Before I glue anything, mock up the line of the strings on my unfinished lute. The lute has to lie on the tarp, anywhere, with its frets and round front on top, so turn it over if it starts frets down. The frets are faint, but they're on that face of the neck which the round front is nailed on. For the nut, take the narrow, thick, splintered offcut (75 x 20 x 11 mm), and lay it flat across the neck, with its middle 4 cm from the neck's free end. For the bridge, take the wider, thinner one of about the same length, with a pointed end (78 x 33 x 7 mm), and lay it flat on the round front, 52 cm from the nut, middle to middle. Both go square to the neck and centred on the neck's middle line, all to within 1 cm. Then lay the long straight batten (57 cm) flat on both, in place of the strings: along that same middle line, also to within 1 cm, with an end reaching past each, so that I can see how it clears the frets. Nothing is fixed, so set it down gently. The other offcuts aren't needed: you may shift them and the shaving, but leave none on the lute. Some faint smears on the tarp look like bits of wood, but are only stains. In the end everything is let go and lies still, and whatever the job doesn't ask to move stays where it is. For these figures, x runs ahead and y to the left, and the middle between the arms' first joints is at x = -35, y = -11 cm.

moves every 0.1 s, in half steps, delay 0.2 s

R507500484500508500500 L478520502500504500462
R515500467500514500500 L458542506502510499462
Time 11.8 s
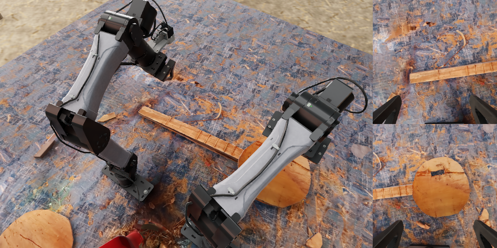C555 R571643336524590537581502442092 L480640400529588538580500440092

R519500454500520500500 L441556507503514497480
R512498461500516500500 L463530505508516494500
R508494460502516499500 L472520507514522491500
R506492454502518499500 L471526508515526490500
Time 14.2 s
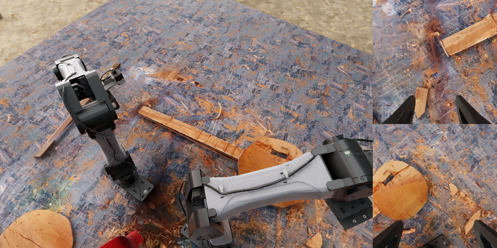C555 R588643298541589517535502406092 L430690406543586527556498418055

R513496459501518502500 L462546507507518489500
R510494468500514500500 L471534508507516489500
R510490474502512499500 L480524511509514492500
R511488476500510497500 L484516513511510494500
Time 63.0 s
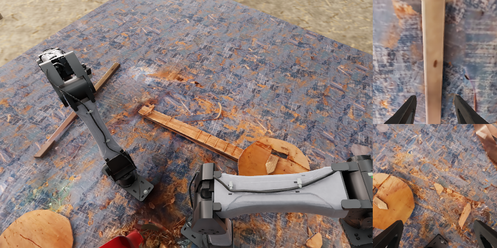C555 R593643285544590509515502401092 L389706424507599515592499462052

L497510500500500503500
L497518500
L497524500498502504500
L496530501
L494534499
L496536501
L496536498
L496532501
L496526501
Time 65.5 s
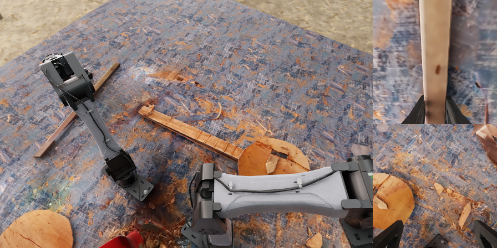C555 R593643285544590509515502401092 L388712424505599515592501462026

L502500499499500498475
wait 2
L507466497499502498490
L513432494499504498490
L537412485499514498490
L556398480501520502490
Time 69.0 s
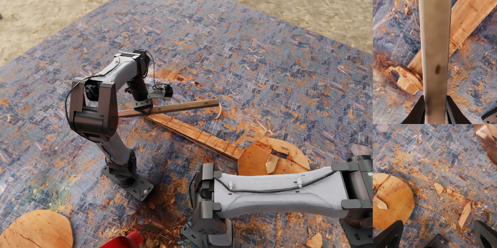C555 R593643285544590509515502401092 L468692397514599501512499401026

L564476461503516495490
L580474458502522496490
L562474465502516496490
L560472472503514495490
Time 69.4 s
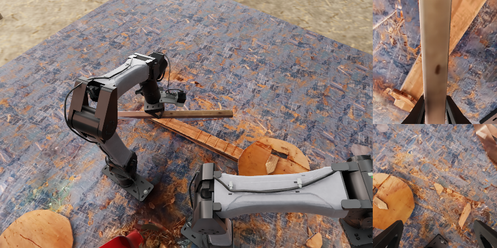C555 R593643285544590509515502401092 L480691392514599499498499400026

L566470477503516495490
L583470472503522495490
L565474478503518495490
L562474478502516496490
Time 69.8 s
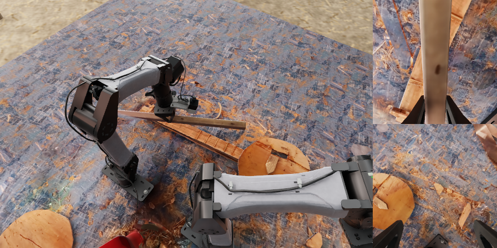C555 R593643285544590509515502401092 L492690387514599496482499402026

L566474477502518496490
L584472473503524495490
L565474475502518493490
L562478478501516494490
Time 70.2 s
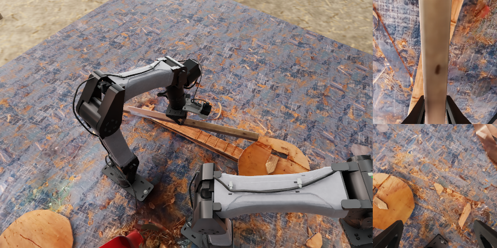C555 R593643285544590509515502401092 L502689384513599495471499404026

L560482479501516494490
L565484478501516494490
L555484479502514493490
L541490487502510493490
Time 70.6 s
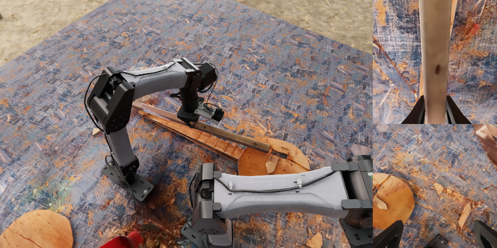C555 R593643285544590509515502401092 L512690380511599492459497409026

L535494492504506492490
L532498495504506492490
L534498498504504489490
L534496501506504488490
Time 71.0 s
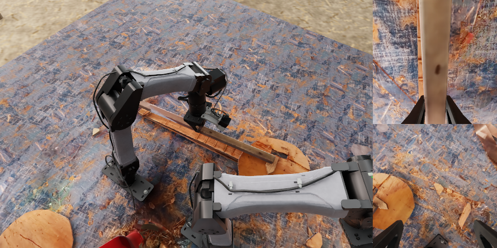C555 R593643285544590509515502401092 L514692377509599490455495411026

L533496502506504488490
L531498500506504488490
L530498499504504489490
L527498499504502489490
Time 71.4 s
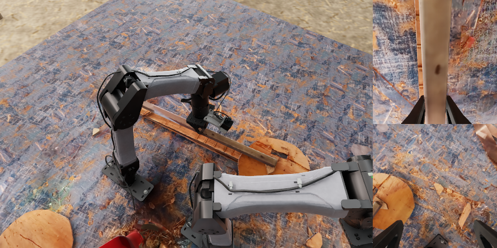C555 R593643285544590509515502401092 L517694377510599491453496412026

L522494498504502489490
L517490499504502489490
L514490499502500490490
L513490497504500492490
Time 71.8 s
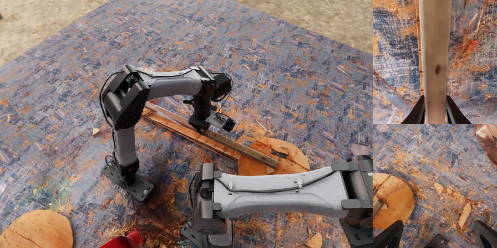C555 R593643285544590509515502401092 L518695377510599491452497412026

L512490498504500492490
L512490498502500493490
L507490499501500494490
L504490499
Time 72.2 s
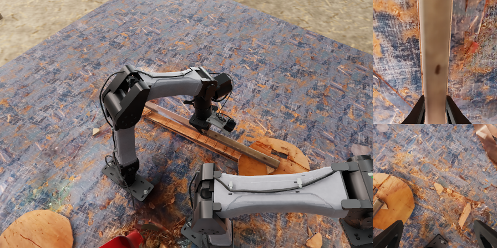C555 R593643285544590509515502401092 L519695377512599492451499413026

L503490497
L502490499
L502490499
L502494499
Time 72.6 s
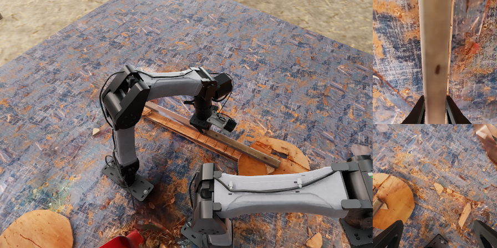C555 R593643285544590509515502401092 L520695377512599492451499413026

hold
hold
hold
hold
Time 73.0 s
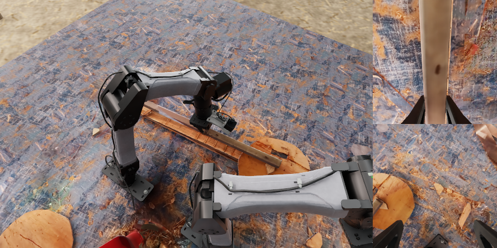C555 R593643285544590509515502401092 L520694377514599492451500413026

L500506500500500497490
L502514499501500494490
L502518499499500493490
L504516502499500493490
L507516505501502494490
L508516504501502494490
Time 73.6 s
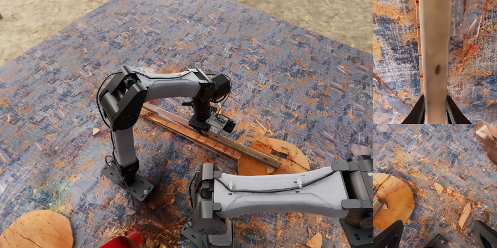C555 R593643285544590509515502401092 L519696376515598491451499413026

L505516503
L503514503
L503510503
L501506504
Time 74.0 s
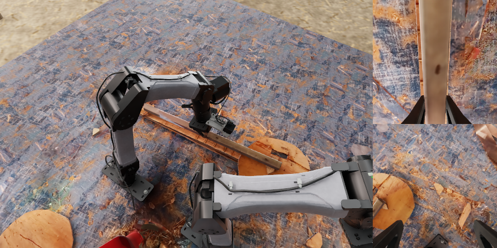C555 R593643285544590509515502401092 L520698376517598491451500413026

L500506503
L500506503
L500506503
L500504503
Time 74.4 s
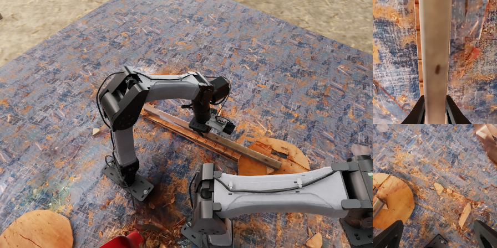C555 R593643285544590509515502401092 L520698376517598491451500413026

L500504503
L498504501
L498504501
L498504501
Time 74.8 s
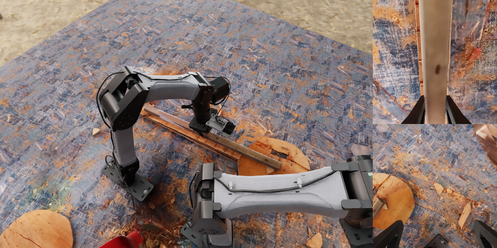C555 R593643285544590509515502401092 L520698376517598491451501413026

hold
hold
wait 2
L500502500500500500537
L500502500500500500537
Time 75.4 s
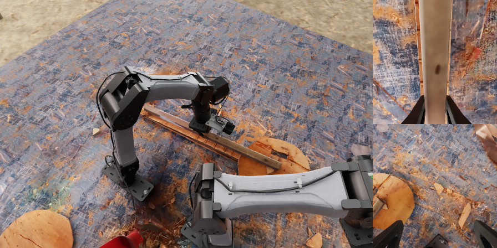C555 R593643285544590509515502401092 L520698376517598491451501413029

L500502500500500500530
hold
L497502500
L497502500
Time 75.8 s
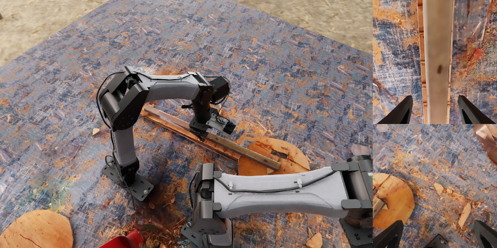C555 R593643285544590509515502401092 L521698376519598492451502413062

L497502500
L497482500
L497462500
L497438500497500500500
L499416498497500497500
L497404497491500489500
L491402489485502484500
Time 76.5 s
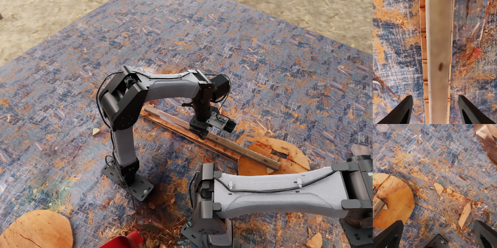C555 R593643285544590509515502401092 L522694378519598492451502413062

L489402486476502473500
L492406481472504466500
L495428478477506472500
L498448476486506483500
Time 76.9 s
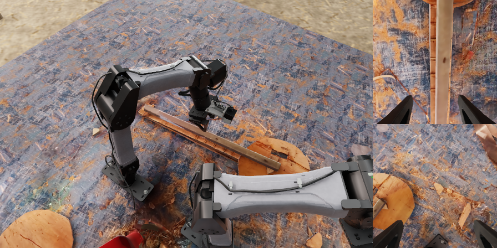C555 R593643285544590509515502401092 L521682379532593483453500412062

L502462477492506491500
L500468482495504494500
L500468487498504494500
L500470487
